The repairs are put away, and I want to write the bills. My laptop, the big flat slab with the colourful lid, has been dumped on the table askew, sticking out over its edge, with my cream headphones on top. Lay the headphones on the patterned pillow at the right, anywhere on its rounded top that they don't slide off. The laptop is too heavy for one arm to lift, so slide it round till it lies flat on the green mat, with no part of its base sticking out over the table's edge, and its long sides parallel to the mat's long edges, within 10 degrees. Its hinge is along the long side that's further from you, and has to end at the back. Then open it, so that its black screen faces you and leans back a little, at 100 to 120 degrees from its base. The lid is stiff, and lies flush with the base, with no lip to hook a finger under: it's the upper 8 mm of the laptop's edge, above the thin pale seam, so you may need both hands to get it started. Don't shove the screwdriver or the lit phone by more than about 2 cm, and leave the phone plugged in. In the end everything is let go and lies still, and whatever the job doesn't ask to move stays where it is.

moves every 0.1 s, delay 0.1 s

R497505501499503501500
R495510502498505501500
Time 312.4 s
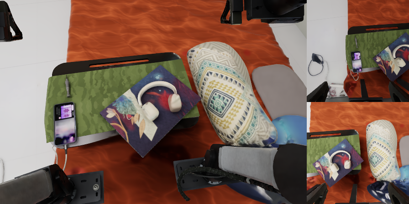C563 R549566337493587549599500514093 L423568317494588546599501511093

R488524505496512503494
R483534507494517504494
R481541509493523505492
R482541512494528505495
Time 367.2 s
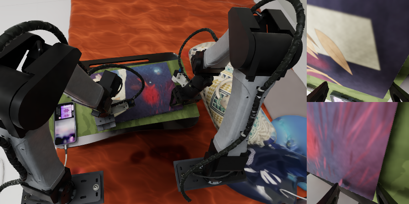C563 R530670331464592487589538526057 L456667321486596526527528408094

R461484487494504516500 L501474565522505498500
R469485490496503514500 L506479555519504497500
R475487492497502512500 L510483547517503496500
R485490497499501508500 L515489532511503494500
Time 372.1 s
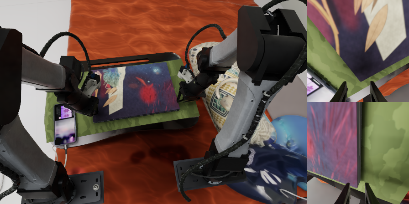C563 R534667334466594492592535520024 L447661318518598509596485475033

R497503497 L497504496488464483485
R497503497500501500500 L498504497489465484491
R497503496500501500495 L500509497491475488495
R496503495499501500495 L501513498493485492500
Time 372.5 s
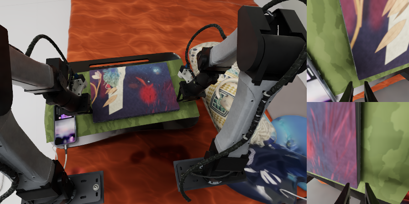C563 R534667335466594493592535520022 L445662317528596509595471509019

R496503496 L502515498495493495500
R497502497 L502515499497496496500
R498502498 L501511501498497497500
R499502497 L500510501499497498500
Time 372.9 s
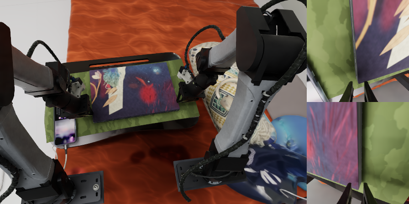C563 R534667334466594493592535519020 L445665317531595507594468514019

R499501497 L500507500498498498500
R499501497 L500506499498498499500
R499501498 L501506497497498498500
L500506497497498498500
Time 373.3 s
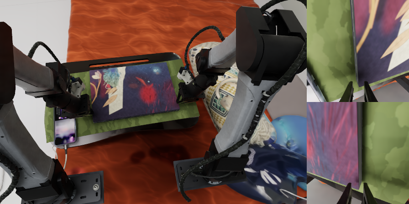C563 R533668334466594493592535519020 L445666318531595509594468514019

L501506497497499498500
L500504498
hold
hold
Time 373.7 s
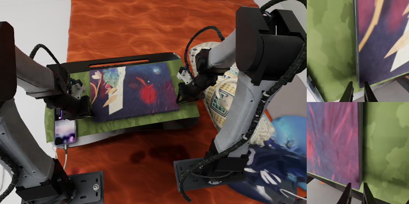C563 R533668334466594493592535519020 L445667317532595507593467516019

hold
hold
L501501497
L501501497
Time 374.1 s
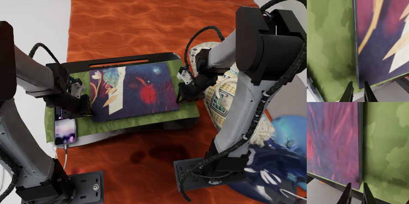C563 R533668334466594493592535519020 L445667317532594507593467516019

L500500498
hold
hold
hold
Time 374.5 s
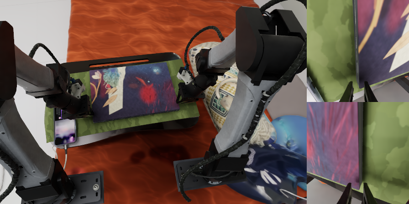C563 R533668334466594493592535519020 L445667317532594506593467516019

hold
R498505500500500498500 L501503501
R496510499501500497500 L502507503500499501500
R496511499501500497500 L503508503
R499511498500501497500 L503507504
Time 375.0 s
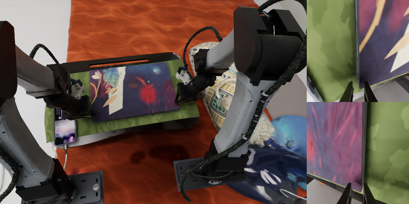C563 R531669333466594493592534520020 L446669316533594505593467518019

R503508500500501497500 L502503506
R503507501 L501502506
R503507501 L501501505
R503507501 L501501504
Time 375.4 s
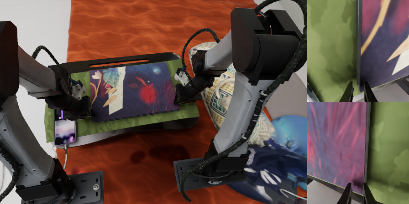C563 R531669333466594493592534519020 L446669317533594506593467518019

R503507501 L501501504
R503507501 L501501503
R503507501 L500501502
R503507501
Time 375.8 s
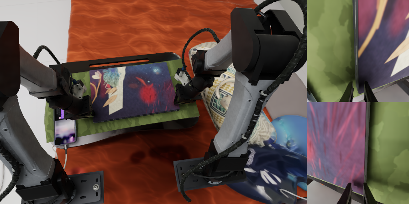C563 R531669333467594493592534519019 L446669318532594507593467517019

R503507501
R503507501
R503507501
R500507500 L503501500
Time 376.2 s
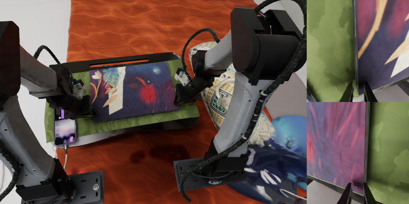C563 R531669333467594493592534519019 L446669318532595507593467517019

R496506499 L506500501
R492506495499499500500 L510500500500501499500
R489507492498499501500 L511500500500501497500
R484506489497498505500 L513499500500501494500
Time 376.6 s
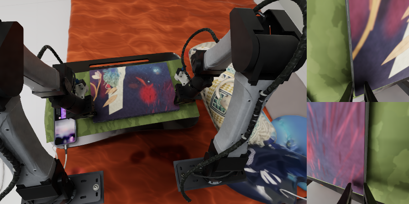C563 R531669333468595493593532518019 L448669318532595507593468516019

R479505486495498508500 L516498500501501492500
R479505486495497508500 L516498500501501492500
R479501486495498509500 L515498499501501492500
R479500487495498509500 L515498498500502492500
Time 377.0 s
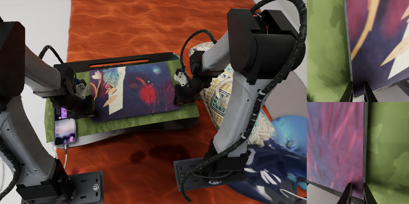C563 R531671333470595494593531519020 L448670318532595507593468517019

R479500487495498509500 L515498498500502492500
R479500486495498509500 L515498498500502492500
R479500487495498509500 L515498499500502492500
R479500486495498509500 L515498499501502492500
R479500487495498509500 L515498499501502492500
R470494484494498515500 L526491503502503487500
R461488481492497520500 L536485506504504481500
R453483478491497525500 L544479509506505476500
R445477476490496530500 L553473512508507472500
R442472476488496531500 L555468513507507470500
R439466477486496532500 L557462515506507468500
R439462478484497532500 L557458516504507468500
R439459479483497531500 L556455517503506467500
R439456480482498531500 L556453517502506467500
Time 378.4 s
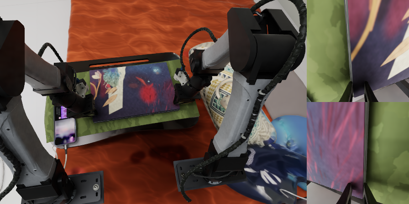C563 R531669333470595490593531518020 L448667318532595501593468519020

R439454482482498530500 L556451517502505467500
R439453483482499530500 L556450518502505467500
R439452484482499529500 L556449519502504467500
R438453485482500529500 L556450520502503467500
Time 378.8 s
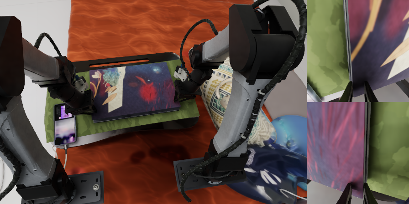C563 R531665334471594483593532516021 L448664319533594494592469522020

R438454486483500529500 L556451520503503467500
R438459485485501529500 L556456520505502467500
R439463485488501530500 L556460519507502467500
R439467484489501530500 L556464519509502468500
